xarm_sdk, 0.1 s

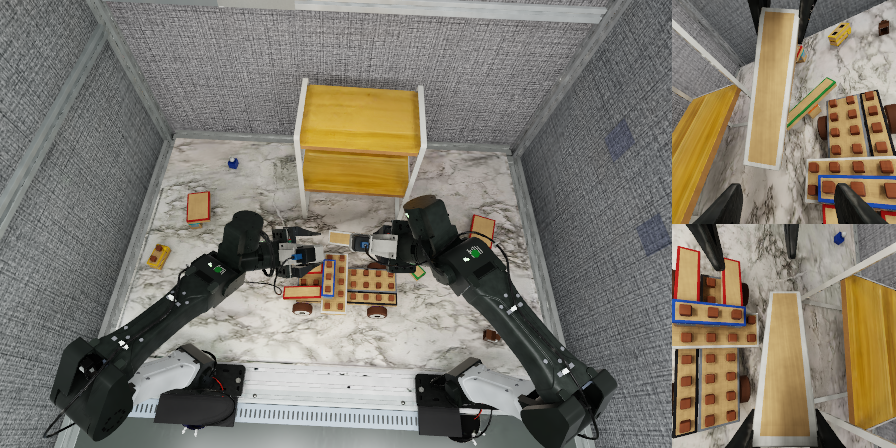R 263 -89 259, 44 52 -73, 87 -4 49, 31. L 258 44 222, 35 -85 -39, -86 -13 -49, 60. Camera -91 0 981, 48 0 -88, 4 -100 2
right.set_servo_cartesian([262.5, -88.8, 258.6, 146.2, -27.9, 104.9])
right.set_gripper_position(284)
left.set_servo_cartesian([258.2, 43.9, 222.2, -128.6, -51.1, -125.8])
left.set_gripper_position(552)

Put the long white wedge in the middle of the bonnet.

right.set_servo_cartesian([246.9, -89.7, 257.8, 147.8, -21.7, 110.3])
right.set_gripper_position(0)
left.set_servo_cartesian([253.7, 39.9, 220.2, -127.4, -51.1, -128.2])
left.set_gripper_position(558)
